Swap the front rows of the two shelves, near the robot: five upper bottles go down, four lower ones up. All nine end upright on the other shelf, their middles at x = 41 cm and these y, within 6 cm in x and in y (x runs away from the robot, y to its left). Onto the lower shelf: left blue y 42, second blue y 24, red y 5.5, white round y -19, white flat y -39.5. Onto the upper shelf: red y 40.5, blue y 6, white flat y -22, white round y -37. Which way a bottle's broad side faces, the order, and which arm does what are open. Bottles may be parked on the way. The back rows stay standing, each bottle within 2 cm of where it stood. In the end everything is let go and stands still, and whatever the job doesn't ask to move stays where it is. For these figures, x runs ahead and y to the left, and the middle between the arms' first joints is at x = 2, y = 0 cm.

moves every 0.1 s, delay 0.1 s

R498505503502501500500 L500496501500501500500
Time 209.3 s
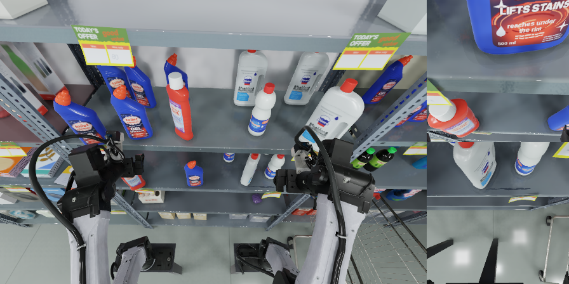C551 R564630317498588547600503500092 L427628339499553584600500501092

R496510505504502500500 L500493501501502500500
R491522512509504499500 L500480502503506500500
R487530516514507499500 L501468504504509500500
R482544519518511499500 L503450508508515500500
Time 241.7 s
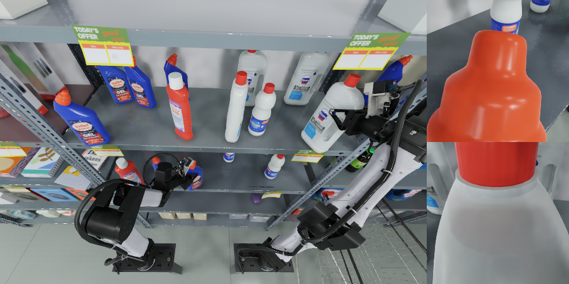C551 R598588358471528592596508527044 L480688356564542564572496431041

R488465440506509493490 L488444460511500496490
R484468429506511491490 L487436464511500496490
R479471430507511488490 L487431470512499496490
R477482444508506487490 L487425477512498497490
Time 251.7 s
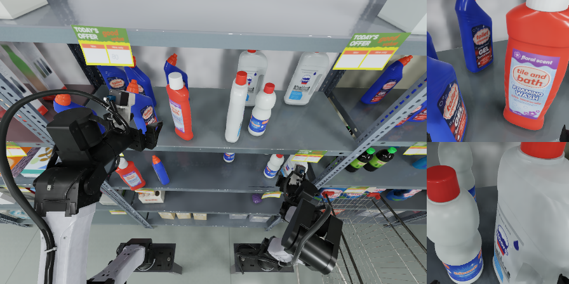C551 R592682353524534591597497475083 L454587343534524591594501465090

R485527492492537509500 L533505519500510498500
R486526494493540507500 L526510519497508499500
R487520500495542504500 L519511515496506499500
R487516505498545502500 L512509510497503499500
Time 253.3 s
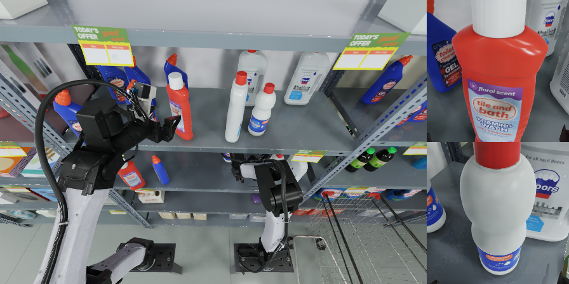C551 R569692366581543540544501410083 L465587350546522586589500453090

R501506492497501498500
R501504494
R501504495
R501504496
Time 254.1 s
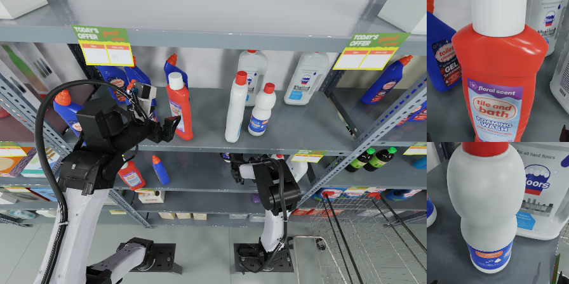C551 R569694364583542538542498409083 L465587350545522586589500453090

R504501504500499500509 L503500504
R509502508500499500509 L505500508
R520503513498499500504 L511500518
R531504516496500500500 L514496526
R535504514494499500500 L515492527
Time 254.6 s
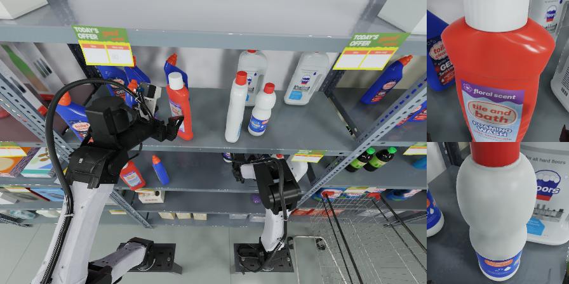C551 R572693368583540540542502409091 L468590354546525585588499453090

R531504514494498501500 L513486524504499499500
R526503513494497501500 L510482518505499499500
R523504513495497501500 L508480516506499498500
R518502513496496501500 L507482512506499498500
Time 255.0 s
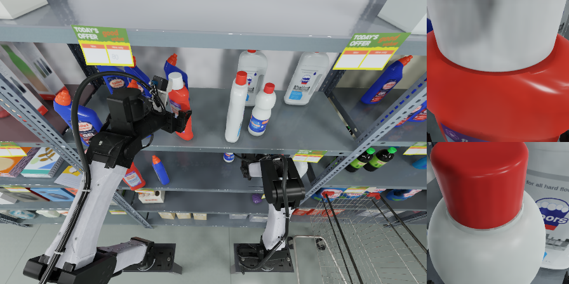C551 R582694371584540537541500409091 L472592363546527585588499453090

R515500513497497502500 L506483510505499498500
R509499511498497502500 L503484505504499498500
R506498511500497502500 L501484503504499499500
R503496511502498502500 L500484500504500499500
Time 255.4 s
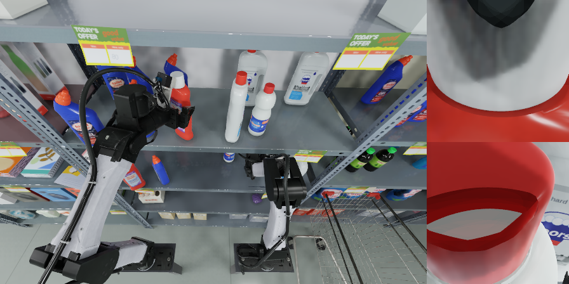C551 R586696372584541536542495409091 L474591366546526585588499453090

R503496510502498502500 L500484500504500499500
R503496509502499502500 L500486499504500499500
R503496509502499502500 L500487499504500499500
R503496509502499502500 L500490499503500499500
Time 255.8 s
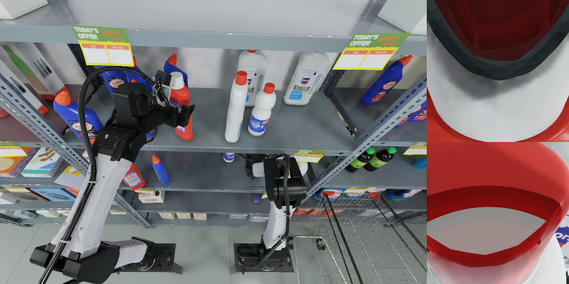C551 R586696373583542537543496410091 L474590366546525586588499453090

R501497507 L500492500
R500498504 L500493500
R500499502 L500497500
hold
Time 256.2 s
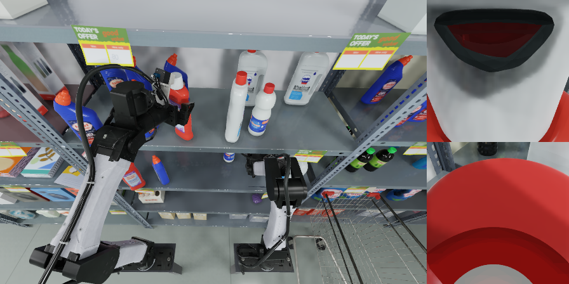C551 R586695374582543538543497410091 L474587366546523586588500453090

hold
hold
hold
R500499500501500500460 L500501500500500500460
R500499500501500500460 L500501500500500500460
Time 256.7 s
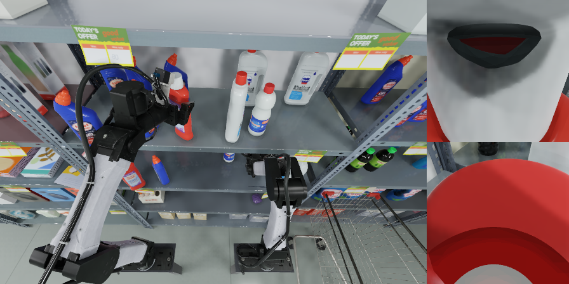C551 R586695375582543539544498410081 L474587366546522586588500453083

R500500499500500500460 L500501500500500500460
R500500499500500500460 L500501500500500500460
R500500499500500500460 L500501500500500500460
R500500499500500500460
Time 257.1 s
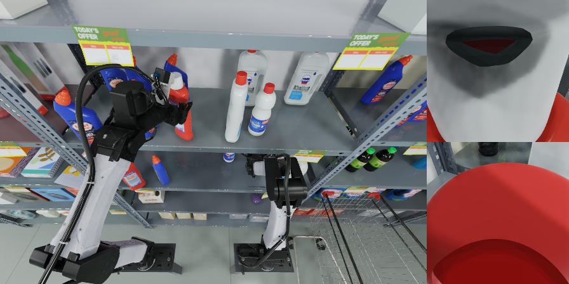C551 R586695375582542539544498410060 L474587366546522586588500453076

R500494499 L500496500
R500488499 L500491500
R500481499 L500483500
R500474499 L500477499
R498472495 L499474492
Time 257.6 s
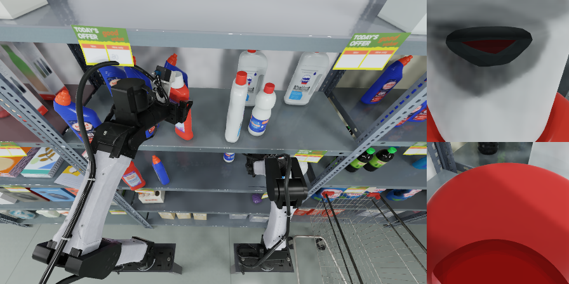C551 R586694374581544538544496410060 L474587367546525585588499453075

R497469493504499498490 L498472485504501498490
R494467480507498497490 L499471469506502497490
R492464466508497496490 L500470455508503496490
R493459448509497494490 L500470432507506496490
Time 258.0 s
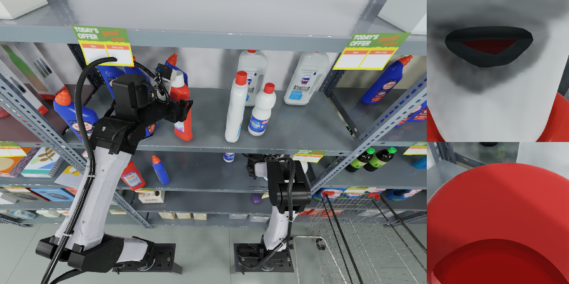C551 R585694369579548539547494412059 L475587366545528585588499453075

R491456439510495493490 L499470416505508495490
R494451439509495493490 L499475420505508495490
R497448444508495494490 L499481432505507495490
R500439455507495495490 L499500451503505497490
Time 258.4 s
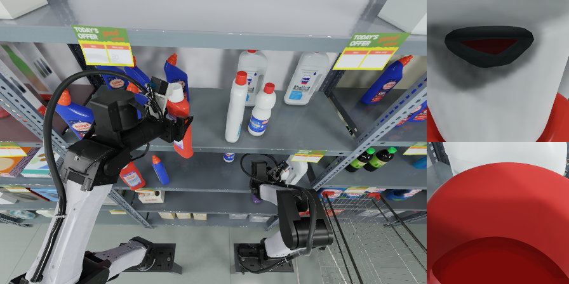C551 R583686349576545547554497416059 L477584344553528580584497446075

R501432462506494496490 L499517465501503499490
R502420472506493497490 L500536476503502499490
R503412478505492498490 L501546481506501498490
R505398490507492498490 L500556484507500498490
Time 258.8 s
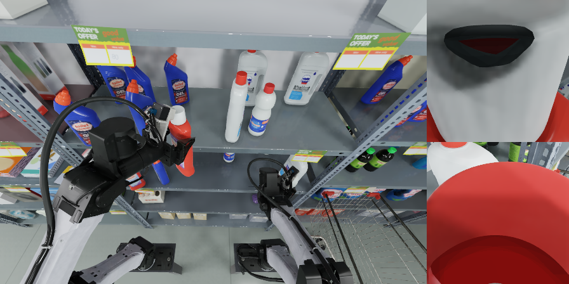C551 R583670334572547551561493421059 L479595334557529577581496441075

R505386498510492499490 L500562486507499499490
R505386501510491498490 L500564491506498498490
R505390501509491498490 L500565494506497498490
R504393503507490498490 L499564497506497498490
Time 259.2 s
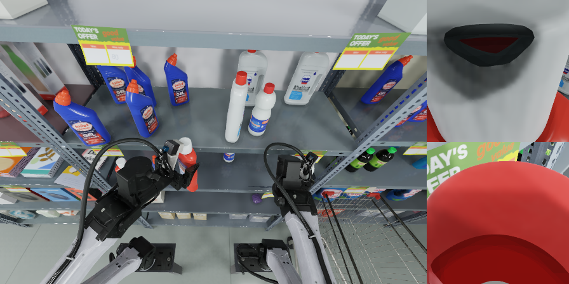C551 R585641332566549557567494426059 L481622330558527577580499440075

R503396506505489498490 L499563498506496498490
R502405508505489498490 L499555500506496497490
R500414508506490498490 L500546502506496497490
R499434507506491498490 L498527503506497497490
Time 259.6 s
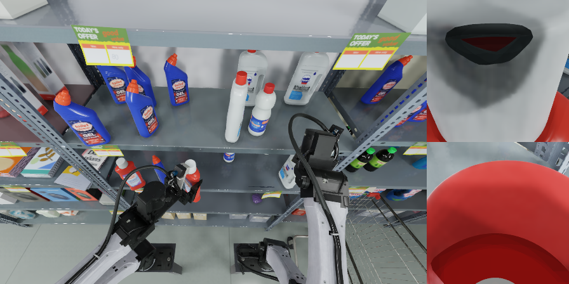C551 R587614334560552561574494433059 L483649330556526579581501442075

R498449505507493498490 L498512503505497497490
R498465501507496498490 L499497503505498497490
R497473497507498497490 L500488502505499497490
R498477495507499497490 L500484501505499496490
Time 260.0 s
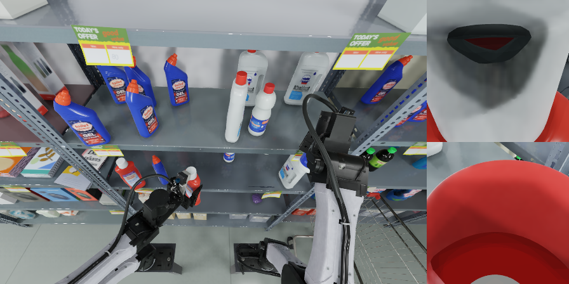C551 R588604337556553564578494437059 L482659331554526580583502444075

R498477494508500497490 L501483501505500496490
R498477494508500497490 L501483501505500496490
R499477493508500498490 L500483501505500496490
R499478493507500498490 L500486501504500497490
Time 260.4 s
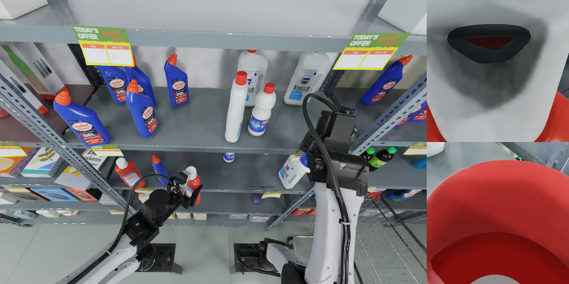C551 R587604337555552565578494438059 L482658331554524581583502444075

R499483494506500498490 L500488500503500498490
R499490495504500499490 L500490500503500498490
R500495497 L500491500
R500498499 L500493501
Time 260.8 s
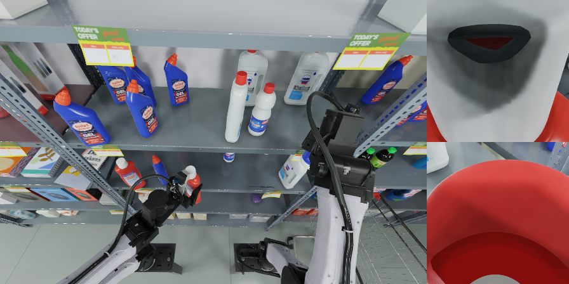C551 R587599336556548568578496438059 L482656331554521581583502444075

L500496501
L500496501
L500496501
R501496504 L501502505500499500490
R501491506499499500490 L501507509
R503484517499497500490 L501522518500496500490
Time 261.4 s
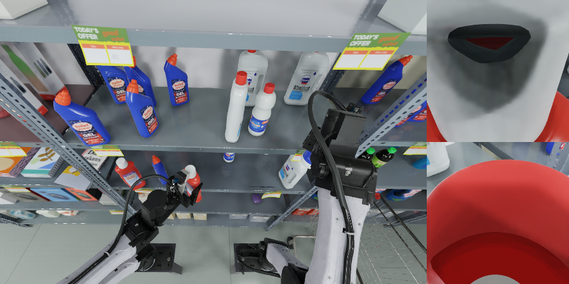C551 R587597335556546568578497438059 L483655331555519582583502444075

R504482526498495500490 L500539525498495501490
R505487539498494500490 L498556532495494504490
R504493547499493500490 L496566536491493506490
R504502553499493501490 L497562541491494505490
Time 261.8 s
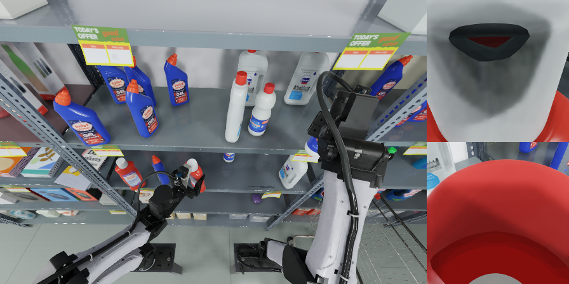C551 R589589343555544571580497440059 L484659342550511586586501449075

R504507558500493501490 L498554544493494503490
R503511553500493501490 L500539545493496503490
R501513546500494501490 L503521546495497501490
R498512533500494501490 L504505538498499499490
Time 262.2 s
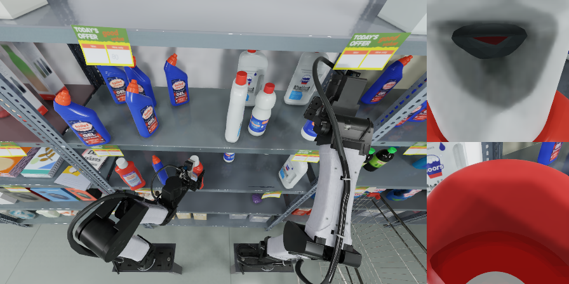C551 R591589360551543574583498444059 L483676357541521589590502457075

R498509525500496501490 L504502531498500499490
R496513515499496501490 L503509517497501500490
R497518511499497501490 L502516509496501500490
R496524509498497501490 L501522503496501500490
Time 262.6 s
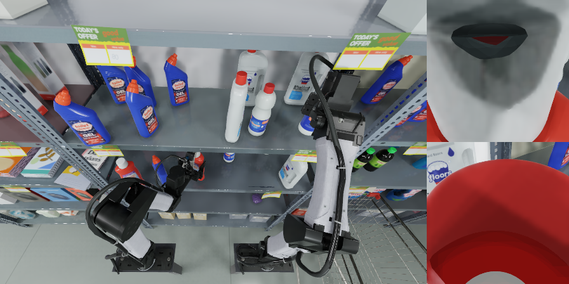C551 R591590367549541577584500446059 L483676367539520590591502460075

R495529504496498501490 L501522501
R494522499497498501490 L500518500
R494512495 L499517499
R493505493 L499513498
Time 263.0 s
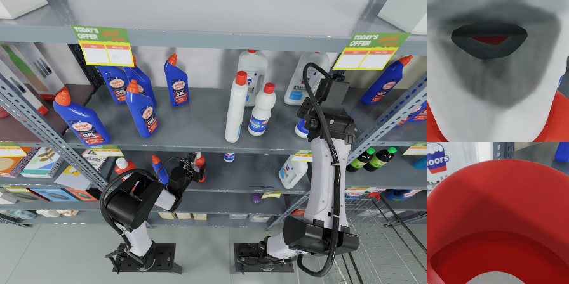C551 R592598370548544576585499447059 L484681368539521590591501460075

R493502494 L499510498497501500490
R494503496 L499508498
R495505497 L499508498
R495505498 L499508498
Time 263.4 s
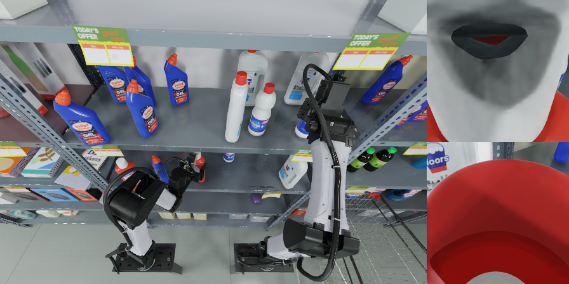C551 R592598369549543576585499447059 L484682368539521590591501460075

R495505498 L499508498
R495504498 L499507498
R496503498 L499505498
R496502500 L499503498
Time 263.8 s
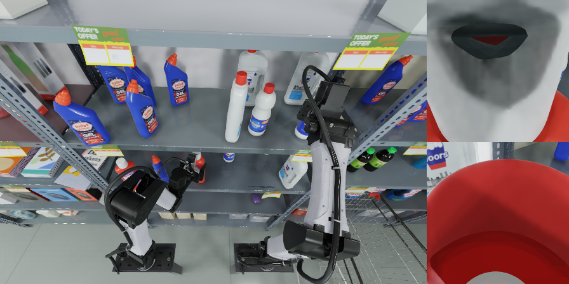C551 R591598368548543576585499447059 L484683368540522589591500459075

R497502501 L499503498
R498502502 L499502498
R499502501 L499502498
R499502501 L498503498
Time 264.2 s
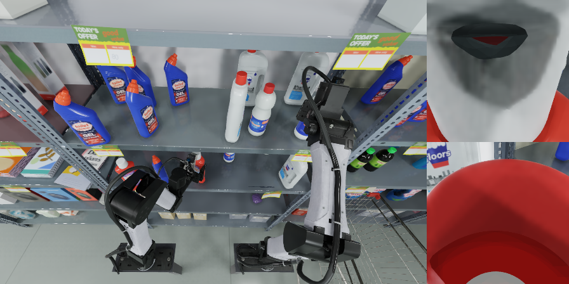C551 R591598368548543576585499447059 L484683368540522589591500459075

R499502501499500500534 L498502498500500501517
R500502501499500500534 L498503497500500501517
R500503500499500500526 L499503497499500501514
R501510502496500501500 L497512494496500503500
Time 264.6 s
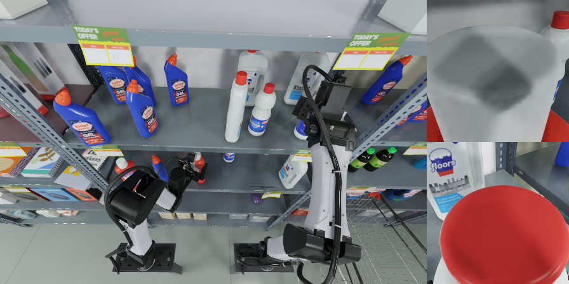C551 R590595367548540578585500448091 L484680369541518590591500459091

R500514502495500501500 L495512490496500503500
R498514499495500501500 L493513485495500503500
R492513491496500501500 L488513475495500503500
R487512482496500501500 L484514467495500503500
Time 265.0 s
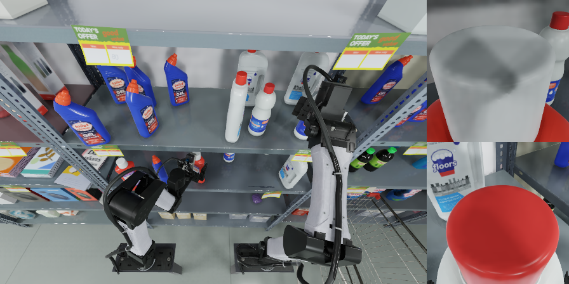C551 R589596366547540578586500448091 L483680367541518590591500459091

R485510474497501501500 L483513467495500503500
R486507471 L484512470495500503500
R486508475498499501500 L483504472495499503500
R485511481497496501500 L481498473494498503500
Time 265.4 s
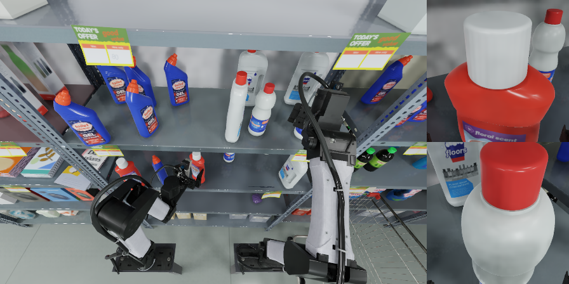C551 R583595358545540580587500451091 L479679358540518590591500459091

R480513488497488501500 L478488474494496503500
R474514492497479500500 L475481476494494503500
R469513498498472500500 L473474478495492503500
R468510501499468499500 L473471482496491502500
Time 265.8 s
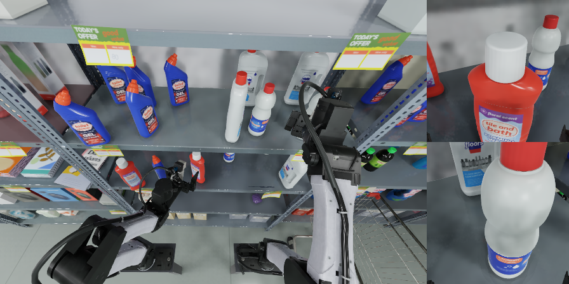C551 R577595352536539585592500461091 L473670350538522590592500461091

R468511506499465500500 L471462486497490501500
R468513509499464500500 L471452489498489501500
R467513512500462500500 L467441487499488501500
R467513512500461500500 L465436486498487501500
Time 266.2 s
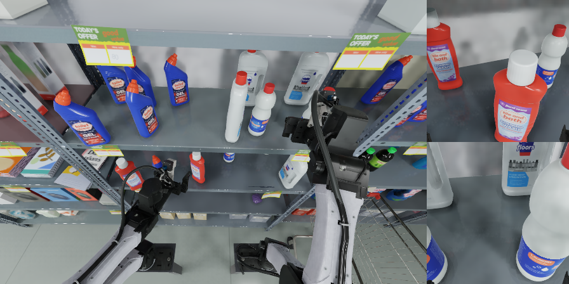C551 R570595352509536593600500490091 L465657343531526591595499468091

R469511512501461501500 L463432489497487501500
R471512515501461502500 L463429492497488501500
R474511515502462503500 L464432501495491502500
R476506513504463503500 L468434509494495502500
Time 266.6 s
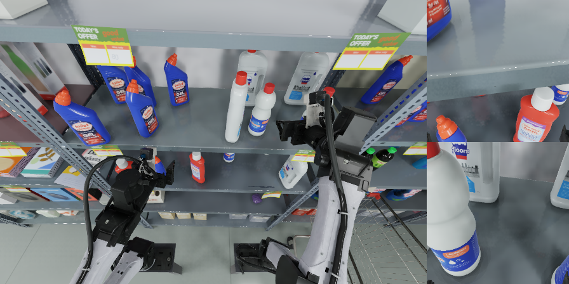C551 R562597355477534591597500525091 L452631339517526595598499483091

R480500508505470502500 L475439517493500503500
R484497504504476502500 L480442520493504503500
R489497500503485502500 L484449518493506503500
R495498501502491502500 L488455516494507503500
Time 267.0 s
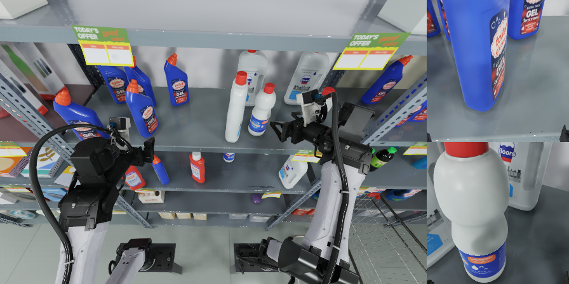C551 R557598357452531582586501550091 L439605343509530595600499491091

R499500501501495502500 L494471512495507502500
R502501502500497502500 L498484509496506502500
R503502502 L501500505495505501500
R504502503 L503506502495504501500
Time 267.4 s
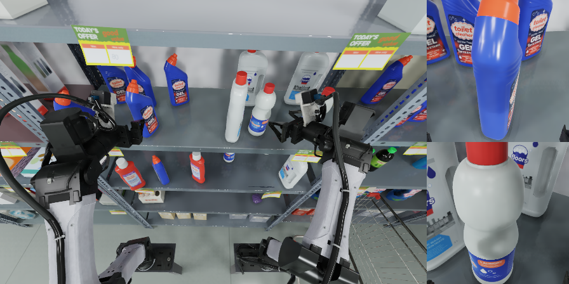C551 R555597357448529580584500555091 L435592347511531594599500488091

R503503503 L503510500495503501500
R502502502 L502512501494502501500
L501513501494502501500
L501512501494502501500
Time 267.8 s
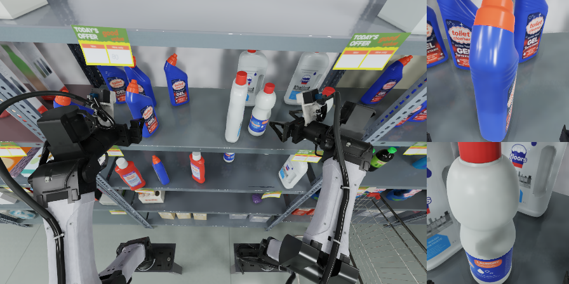C551 R556597358447529579583501555091 L436592347513531594599500487091

L501509502496501501500
L500505501
L500502500
hold
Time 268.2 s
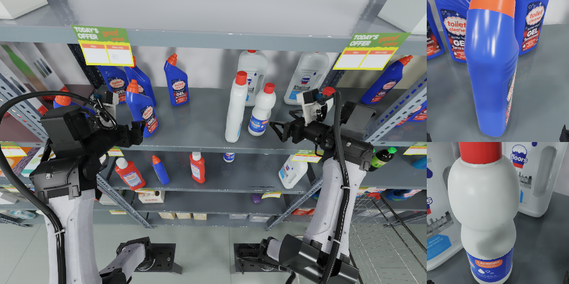C551 R556597358446529579583502556091 L436594348514535593599500485091

hold
hold
R497501504500497500500 L501501507500500500496
R494501507500494500500 L502501514
R485502516500492500500 L503502530
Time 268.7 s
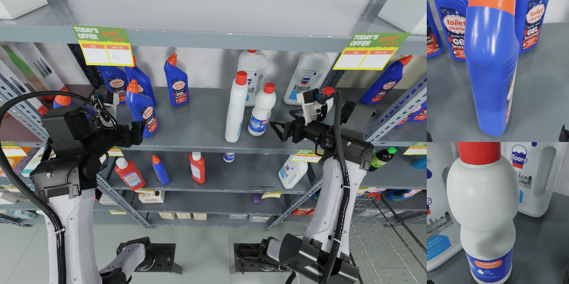C551 R556597358446529579583502556091 L436595349514536592599500485088

R477502523500490500500 L506500543
R472500526501492499500 L506501545
R475499527501496499500 L505501542500497499500
R480500523 L503498534500496499500
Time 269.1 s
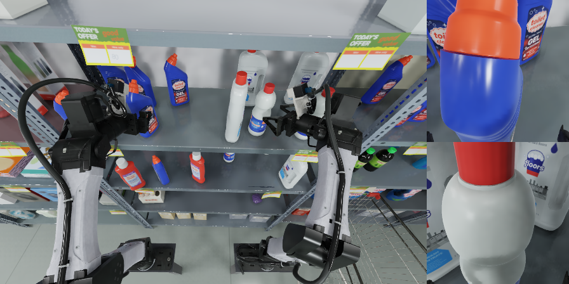C551 R550598365438529573577501564091 L438596362516536592598501482087

R484501522 L503496528501496499500
R489501518498503501500 L502496522501496499500
R491502516498503501500 L502496518501497498500
R495501510498503500500 L500496511502497498500
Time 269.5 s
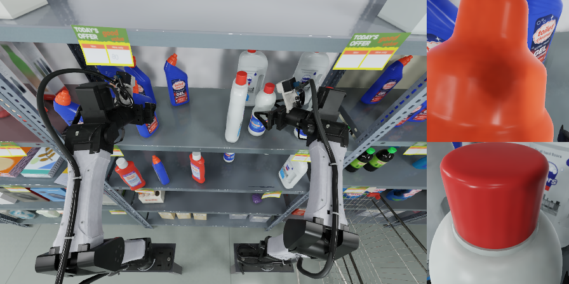C551 R544598371437529572575500566091 L439596371515537592599501483087

R496500506499503500500 L500496506502498499500
R498500504 L500497503
R498500503 L501498502
R497500502 L501498502
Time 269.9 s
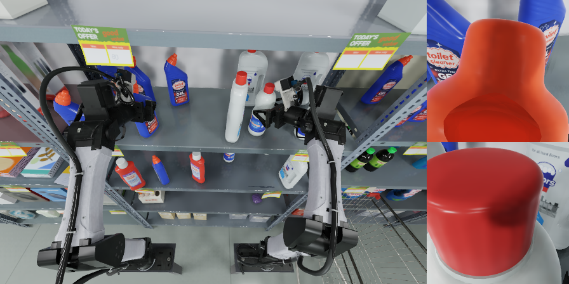C551 R544598372438529573576501565091 L439596373515536592599501484087

R497500502 L500498502
R498500502 L500499502
hold
hold
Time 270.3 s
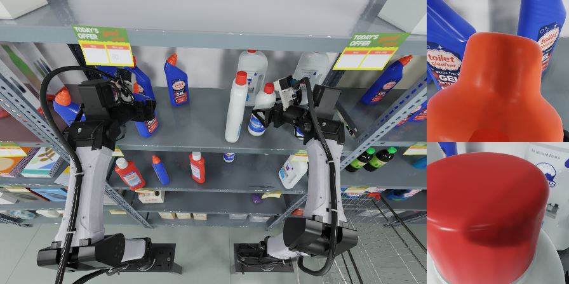C551 R543598373439529574577501564091 L439595373514535592599501485087

hold
hold
hold
R499501499500500500460 L500501500499500500460
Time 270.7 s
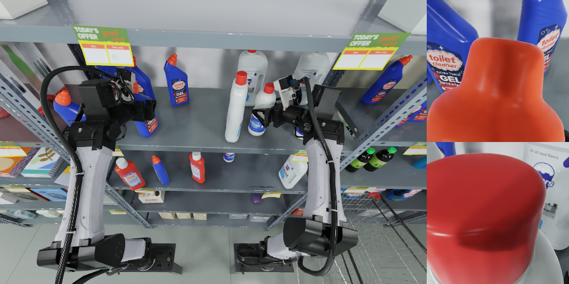C551 R543598373439529574577501563092 L439595373514535593599500485087

R499501499500500500460 L500501500499500500460
R500501499499500500460 L500501500500500500460
R501502499499500500460 L499500500500499500460
R501502500499500500460 L499501500500499500460
